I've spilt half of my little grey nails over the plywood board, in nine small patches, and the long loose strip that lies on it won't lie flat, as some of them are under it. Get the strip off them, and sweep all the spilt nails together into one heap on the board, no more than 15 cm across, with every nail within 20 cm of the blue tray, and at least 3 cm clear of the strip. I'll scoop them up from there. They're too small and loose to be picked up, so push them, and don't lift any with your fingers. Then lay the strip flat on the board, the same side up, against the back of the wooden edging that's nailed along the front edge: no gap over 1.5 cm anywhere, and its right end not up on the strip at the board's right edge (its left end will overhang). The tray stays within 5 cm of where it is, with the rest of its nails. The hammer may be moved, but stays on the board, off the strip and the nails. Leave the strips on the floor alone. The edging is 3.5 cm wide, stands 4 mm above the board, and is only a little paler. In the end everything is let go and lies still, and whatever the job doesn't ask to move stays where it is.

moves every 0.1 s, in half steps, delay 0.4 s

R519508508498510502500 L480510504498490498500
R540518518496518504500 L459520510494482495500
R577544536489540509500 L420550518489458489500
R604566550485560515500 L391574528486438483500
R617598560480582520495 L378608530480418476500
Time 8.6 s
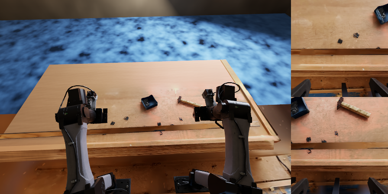C552 R577653341496589545600503503092 L440649336498588547600500504092

R621618560478596522500 L376624534478404474500
R613636555476610522495 L386642531476390474493
R610646551476618522500 L395652526476380474493
R594656541474622520500 L410660519476376476494
R583662532474624520500 L418662514474374477500
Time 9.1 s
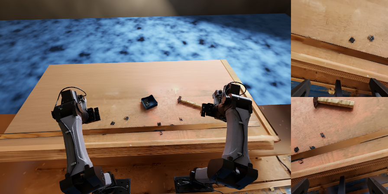C552 R593666347501594534595510472089 L424663339495594535593492535092

R562656520474616516500 L435652510476382482500
R547646513477608514500 L449642503477390484500
R532622505481588510495 L466618497481410488500
R524604500483572506495 L475602494485426490500
R517580494488548503500 L481578490488450495500
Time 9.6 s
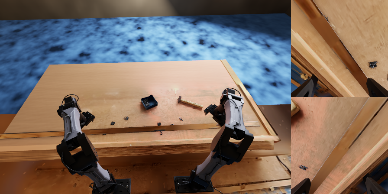C552 R612701356500600509547508412086 L406700344499600509541492591084

R511564491492530501500 L487562487492468497500
R505548486492518499500 L491544485494482499500
R505540486494512499500 L491536487494488499500
R505536486492508499500 L493532485492490499500
R504536484492506499500 L494534483492492499500
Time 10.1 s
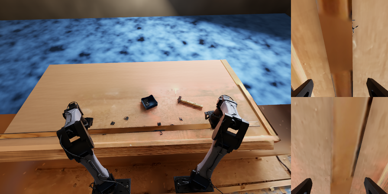C552 R616719357497600502511503401081 L402718345503600502503498600084

R502538484490506501500 L496536480490494499500
R502538482490506501500 L498536480490494497500
R502532482490504501500 L496528480490494497500
R502526480490504501500 L498522480490494497500
R500524478490504501500 L498522478490494497500
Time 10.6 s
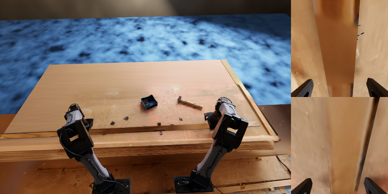C552 R616724358498600504507504400081 L401723346502600504499496600084

R500524478488504501500 L498522478488494497500
R500524478488504501500 L500522476488494497500
R500524478490504501500 L500522476488494497500
R500524478490504501500 L498522478488494497500
R500524478490504501500 L498522478490496497500
R500524478488504501500 L498522480490496497500
R500524478488504501500 L498522482490498497500
R500524478488504501500 L498522482490498497500
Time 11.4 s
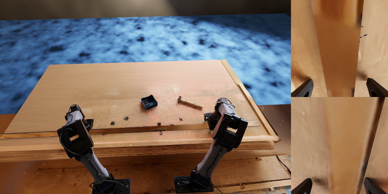C552 R616725358498600504506504400081 L401724346502600504498496600084

R500524478490504501500 L500522482490498497500
R500524480490504501500 L500520482490498497500
R500524480490502501500 L500522482490498497500
R498524480490502501500 L500522482490498497500
R498524480490502501500 L500522482490498497500
R498524480490502501500 L500522482490500497500
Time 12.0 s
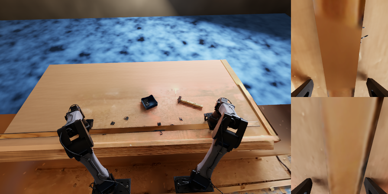C552 R616725358498600504506504400081 L401724346502600504497496600084

R498524480490500501500 L500522482490500497500
R498524480490500501500 L500522482490500497500
R498524480490500501500 L500522482490500497500
R498524480490500501500 L500522482490500497500
R498524480490500501500 L500522482490500497500
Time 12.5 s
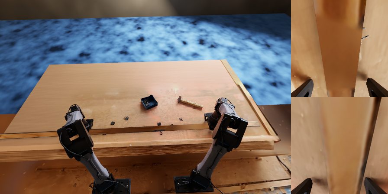C552 R616725358499600504504504400081 L401724346502600504497496600084

R499502474490500501492 L500496484490500497489
R499480468490502501492 L501472488490502497489
R500480476492502501460 L501470494492502497460
R500480484494502501460 L500470502496502500460
R497478486494500501470 L500470500498502500470
R497476492496500502487 L502470498496502500488
R497460492496500502488 L502448498496502500488
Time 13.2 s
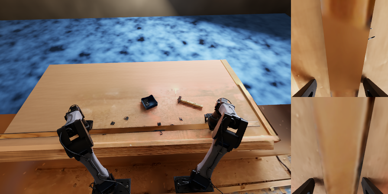C552 R617726357499600502504502400065 L401724345503600501497499600065

R497442492496500502488 L502424498498502500488
R497426494 L502406496
R497416492 L505396494
R499418474 L504402476
R500420456 L506406460
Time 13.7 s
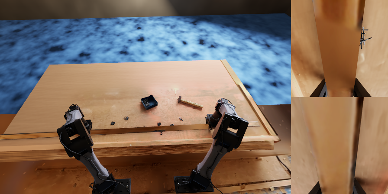C552 R617725355498600499503499400040 L400722345503600499497501600039

R501430426 L507418432
R502442402 L507434408
R501464404 L507458408
R502482422508496499490 L505478426508500503490
R498498456510496499490 L502494460510500505490
